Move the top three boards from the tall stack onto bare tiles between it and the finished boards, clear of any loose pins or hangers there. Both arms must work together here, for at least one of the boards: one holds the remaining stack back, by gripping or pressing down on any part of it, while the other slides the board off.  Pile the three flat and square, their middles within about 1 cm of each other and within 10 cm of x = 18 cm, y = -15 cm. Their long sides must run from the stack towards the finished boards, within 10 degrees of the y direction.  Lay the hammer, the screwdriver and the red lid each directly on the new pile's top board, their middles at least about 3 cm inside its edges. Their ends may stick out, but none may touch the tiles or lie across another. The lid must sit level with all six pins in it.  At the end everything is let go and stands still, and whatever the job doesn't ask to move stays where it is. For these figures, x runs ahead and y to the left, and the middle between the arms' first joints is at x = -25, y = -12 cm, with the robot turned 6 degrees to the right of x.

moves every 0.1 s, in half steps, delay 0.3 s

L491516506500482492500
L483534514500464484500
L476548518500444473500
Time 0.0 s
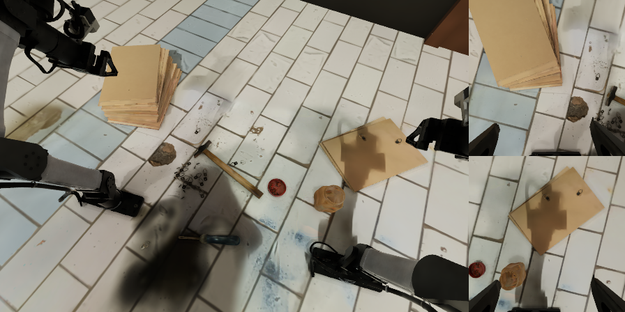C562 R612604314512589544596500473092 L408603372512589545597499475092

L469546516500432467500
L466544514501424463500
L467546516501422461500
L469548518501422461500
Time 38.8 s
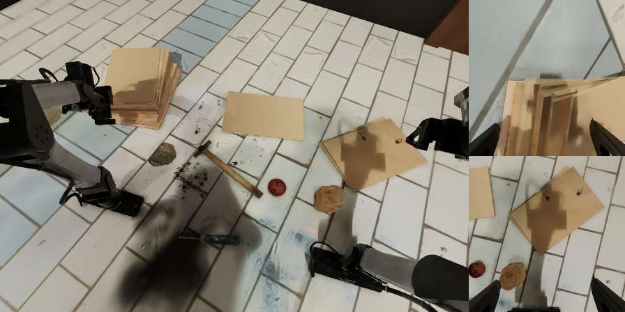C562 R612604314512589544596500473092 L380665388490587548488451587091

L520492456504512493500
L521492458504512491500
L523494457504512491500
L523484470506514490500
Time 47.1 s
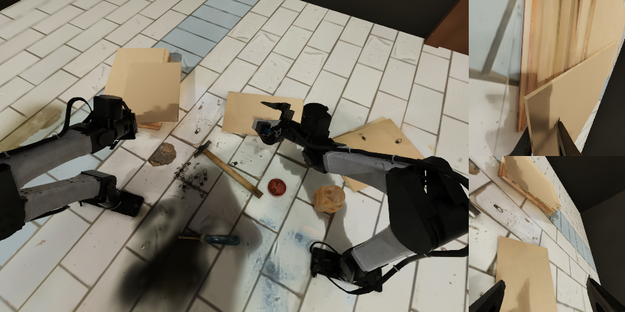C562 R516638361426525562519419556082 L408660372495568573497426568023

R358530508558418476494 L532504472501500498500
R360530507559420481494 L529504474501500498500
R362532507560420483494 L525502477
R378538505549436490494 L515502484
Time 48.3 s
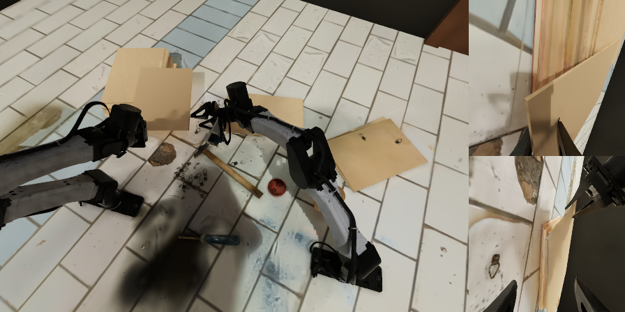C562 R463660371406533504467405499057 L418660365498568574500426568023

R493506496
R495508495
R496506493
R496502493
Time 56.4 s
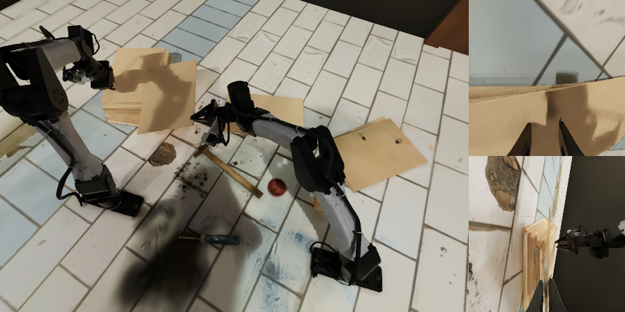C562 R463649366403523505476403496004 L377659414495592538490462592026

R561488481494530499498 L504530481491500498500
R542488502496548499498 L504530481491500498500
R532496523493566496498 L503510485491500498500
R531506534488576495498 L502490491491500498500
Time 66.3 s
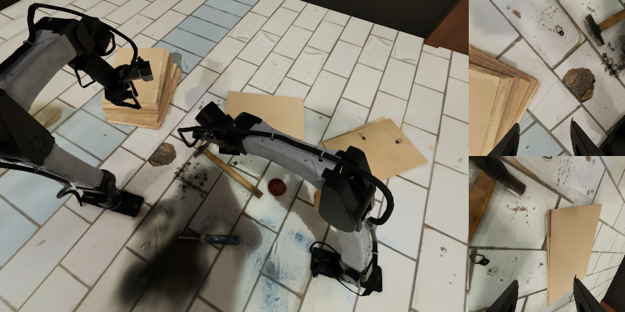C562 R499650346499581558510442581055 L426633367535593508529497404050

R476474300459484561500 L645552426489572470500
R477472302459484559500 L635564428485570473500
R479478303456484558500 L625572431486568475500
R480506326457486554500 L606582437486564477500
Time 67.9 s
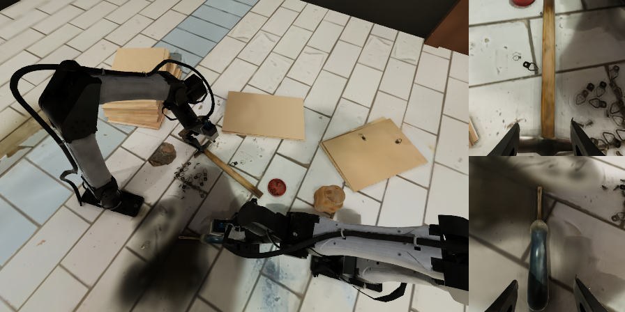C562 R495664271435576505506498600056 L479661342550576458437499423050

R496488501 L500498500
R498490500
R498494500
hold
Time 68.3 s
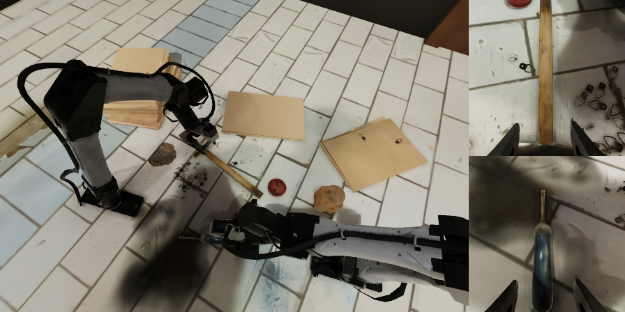C562 R494664270434575504506500600056 L479662341550575456436498424050

hold
hold
hold
L501498504
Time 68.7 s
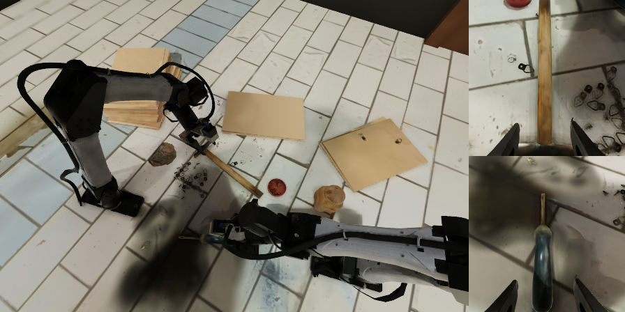C562 R494663270433574504506500600056 L479662341550575456435498424050

L501498504
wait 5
R492516500 L507528494
R483532496 L515554486502498500500
R482556492499498494500 L509570479
R487578491497500488500 L496578468492496508500
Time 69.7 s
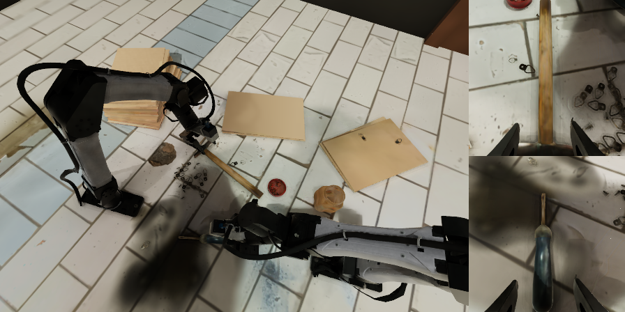C562 R494662270433574504506500600056 L479662342550574456435498424050

R495572495498500490500 L490554476492496508500
R501564498500502490500 L489532482492496508500
R508548500500502492500 L490518486494498508500
R508538500500502492500 L493518487495498505500
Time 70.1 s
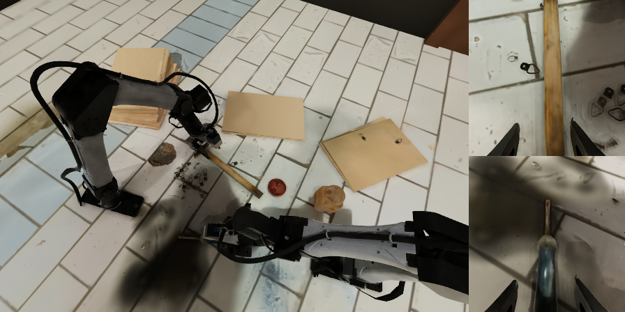C562 R488668269430572502503500600056 L482672341552574458436501424050

R509530504500504492500 L493518487
R509528504500504492500 L493516487
R509526504499504494500 L493516487
R509524504499502494500 L490516486497498505500
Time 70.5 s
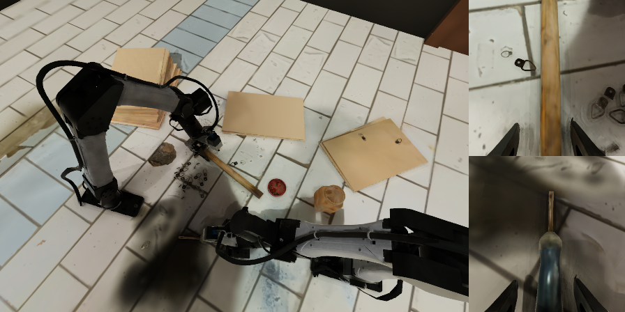C562 R488672268431572502503500600056 L482673341551574457436500423050

R509524504498502492494 L490516486497498505494
R509522504500502492494 L490514484495500505494
R509520504500504492488 L490512486497500505488
R507516504501504494488 L491510490497500505488
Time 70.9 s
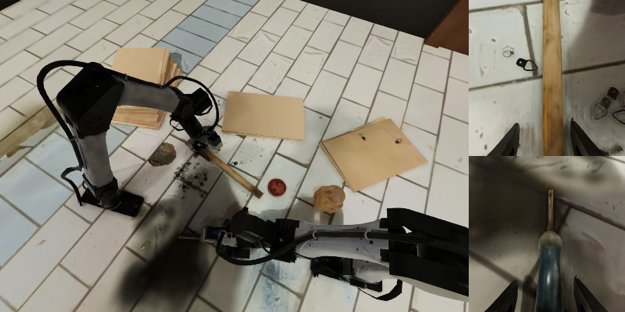C562 R488673268431572502503500600055 L482673341552574458436501423049

R505510503499502496488 L494506493499498502488
R504506501499502496488 L497502497500498502488
R502502501500500498488 L498500499500500502488
R500498502500500500488 L500496502500500500488
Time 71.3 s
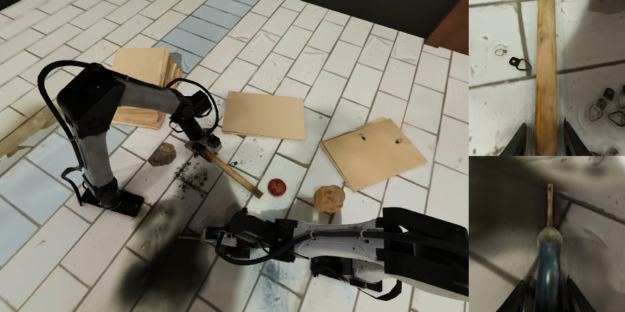C562 R489674268432574502503500600039 L481674339551574456436498423033

R499498502500500502488 L500496502502500500488
R498498500500500502494 L503496503502500500494
R498498500500500500494 L500496502500500500494
R498498500500500500494 L500496502502500500494
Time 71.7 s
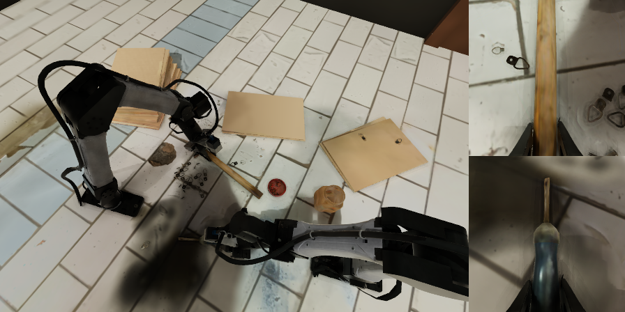C562 R490675268434575502504500600029 L481675339550575456437498423023

R498496500500500502504 L503496503502500500504
L500496502
L501496504
L503496503
L503496503
L503496503
L503498503
L503498503
L503498503
L503498503
L503498503
L503498503
L500498502
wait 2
L500472502
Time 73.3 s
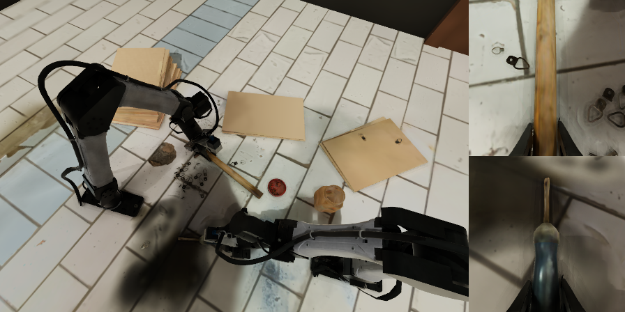C562 R490675268433575502504500600028 L481675339550575457437498423023

L500446502
L509404510501498496500
L520366522503496489500
L550378568506478482500
L570410609506462482500
L576456634499450488500
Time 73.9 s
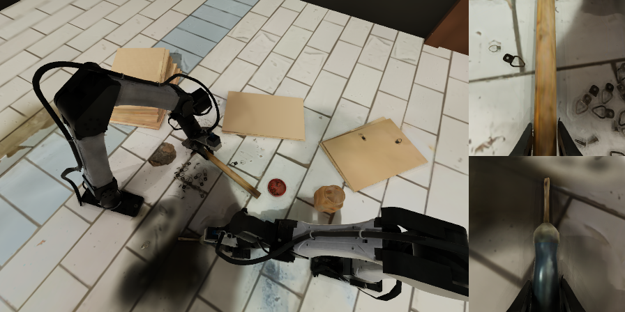C562 R490675268433575502504500600028 L479669339545578455437492423023

L573492647491442496500
L568518646485438499500
L566522646484436500500
L569512650485436497500
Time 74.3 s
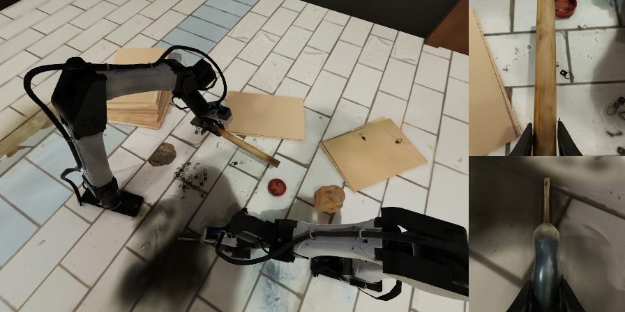C562 R490675268433575502504500600028 L491654356557577471451504413023

L570506654487436497500
L565516647489440497500
L559528640491442496500
R500472500 L536558596491458496500
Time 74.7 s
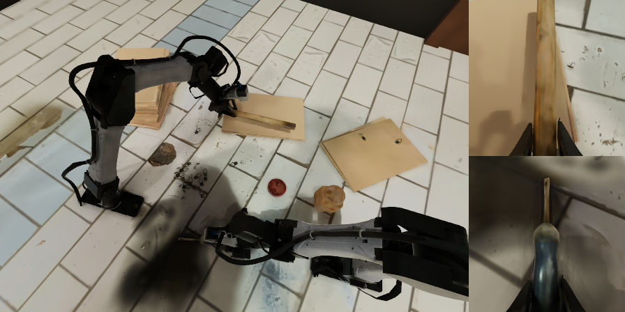C562 R490675268433575502504500600028 L505658384564577491484502401023

R500446500 L517578560493472498500
R497400511 L500578527492484500500
R481362525502500508500 L495570514494492499500
R485370576505502513500 L491556504492496500500
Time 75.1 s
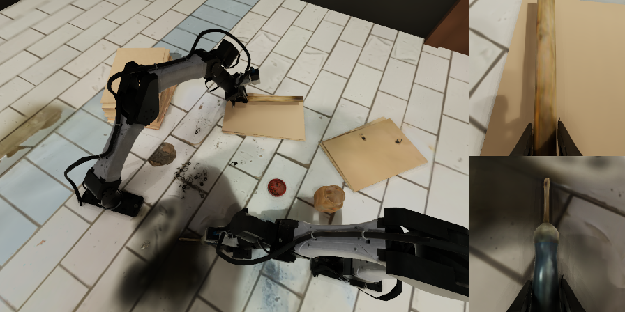C562 R491675268435576502504501600028 L514663400565576505506502400023

R499402622506502515500 L490544500492498500500
R523452647504500509500 L489534498494500499500
R531478645501492506500 L492528500
R529488643501488506500 L492526500494500499500
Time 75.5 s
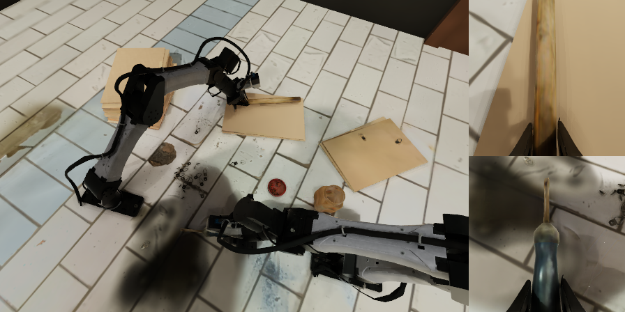C562 R494659275436577505509501600028 L515670403564576508511501401023

R527492644502484508500 L492524500
R525490644502484510500 L492522502495500497529
R524488649502484510500 L492522502495500497529
R526490650504486509500 L489522498494500499517
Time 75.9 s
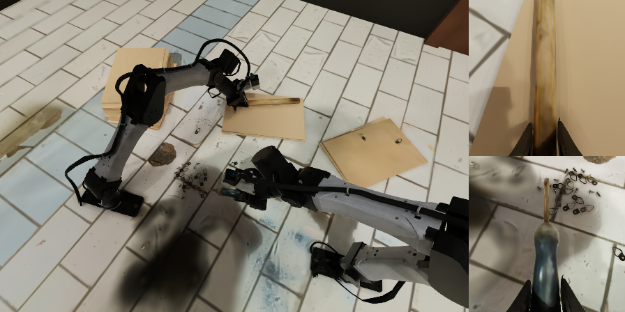C562 R503657303437577511518501598028 L515672402564576508511501401023

R527490654504486509500 L486524495492500502500
R528492656504488509500 L491488496494500501500
R528494658505490511500 L492454494494502501500
R530496659507490511500 L498398499
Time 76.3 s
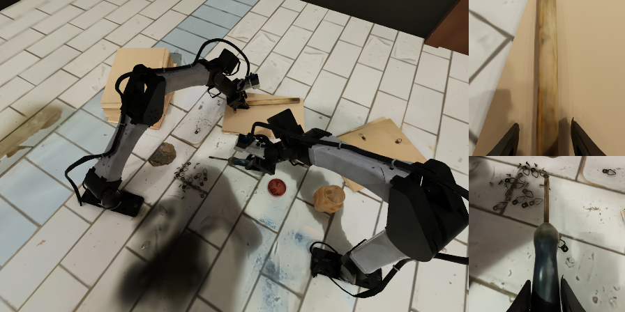C562 R511658329438578511519502598028 L515671403565575508511501401051

R532498659505492511500 L507344511504500493500
R531508653507492511500 L466342496507496496500
R530518647507494511500 L424362475506490501500
R516548599504492509500 L372400449500482510500
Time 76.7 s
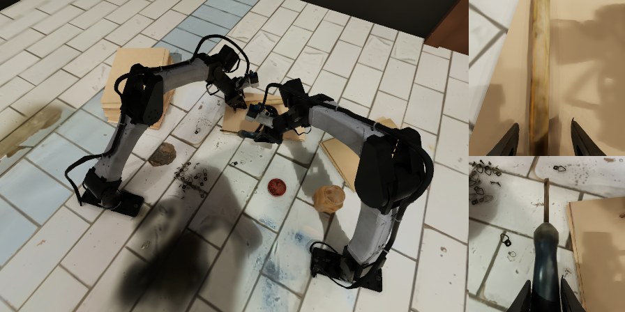C562 R520658359438577511521503598028 L512663401561579503511495401051

R502574557502492510500 L346416441502478516500
R492578516500492508500 L335432437501476520500
R487568505500492508500 L332444434501476522500
R488550493496492507500 L332454434499476523500
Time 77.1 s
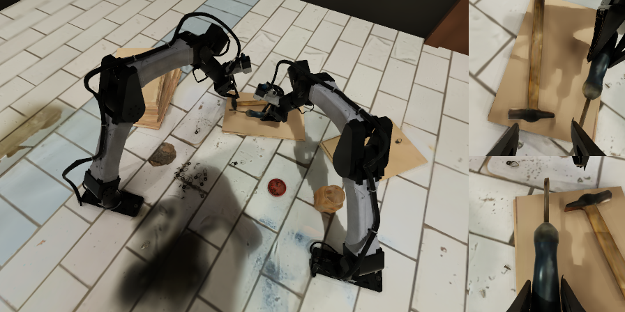C562 R526663378437577514523500597028 L500647395559581505516495401051

R490544484489492507500 L331456432502476524500
R490538486489492507500 L336456435502478524500
R490536486491494506500 L338458434504478524500
R488532486491494506500 L362466447505484519500
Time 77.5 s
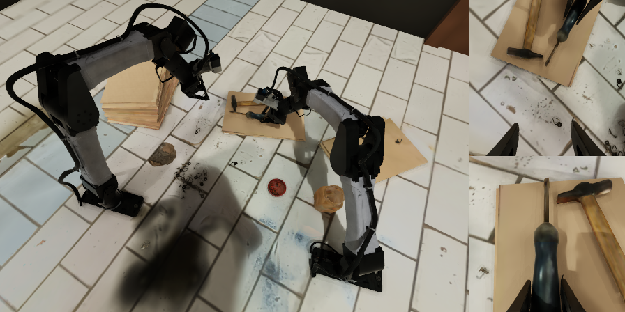C562 R526669381437576517522497598028 L473638383548587509530494405051

R488530486491494506500 L382474455504488517500
R491528488491494506531 L430488474503496514500
R491526488491494506531 L464500488502500510500
R491526488491494506517 L486506495502504508500
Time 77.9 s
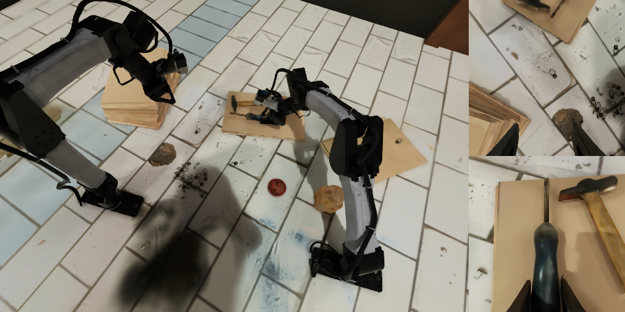C562 R526670381437576516521497598028 L446629371536592514544496410051

R491524488491494506500 L488508495501502506500
R493492489493496504500 L488508495
R495450495 L490506494
R494392508 L493502498
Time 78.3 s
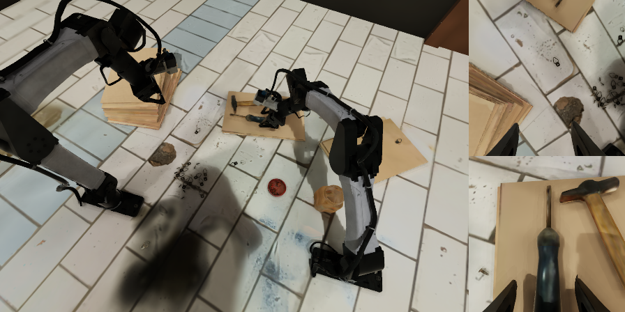C562 R526672380435575514520500598058 L442628370534593515545498411051

R494354516509498504500 L496498499
R502368473507514496505 L496498499
R510406430502528489506
R525458366486546477510
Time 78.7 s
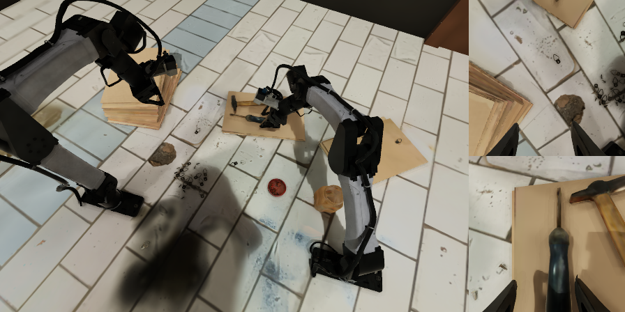C562 R526664378436576509520506598058 L442629370532593514544499410051

R528472345485556471508
R537490337482564467511
R545506339481570465508
R551516344481574463510
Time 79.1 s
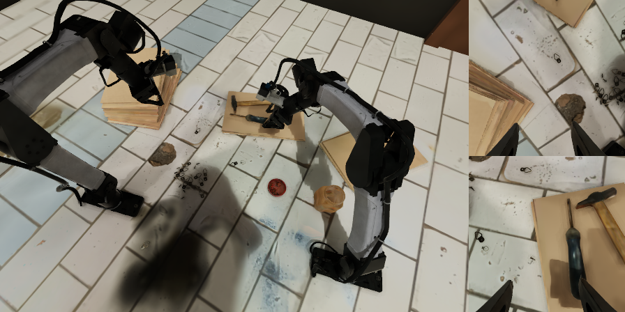C562 R527652364441579516531505595068 L441629369532593515544499410051

R553518347483576463507
R551528364488572466508
R554542374491566469505
R548556408497552478500
